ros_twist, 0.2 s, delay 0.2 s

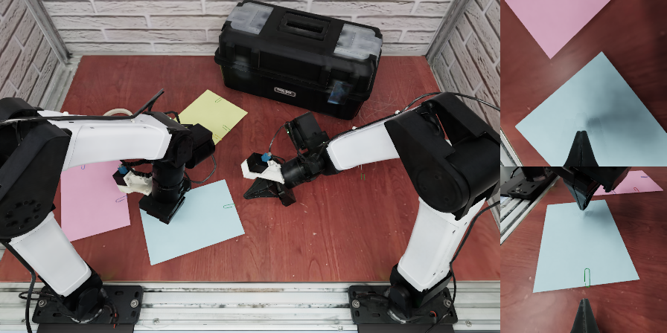R 226 -8 43, -21 84 -50, 97 23 -3, 0. L 179 181 28, -18 23 -96, 90 -35 -25, 0. Camera -118 -6 707, 53 0 -85, 0 -100 0

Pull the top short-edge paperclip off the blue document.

right_twist: {linear: {x: 0.000, y: 0.000, z: 0.000}, angular: {x: 0.00, y: 0.00, z: 0.00}}
right_gripper: {position: 0.000}
left_twist: {linear: {x: 0.001, y: 0.001, z: 0.002}, angular: {x: 0.00, y: 0.00, z: 0.00}}
left_gripper: {position: 0.000}
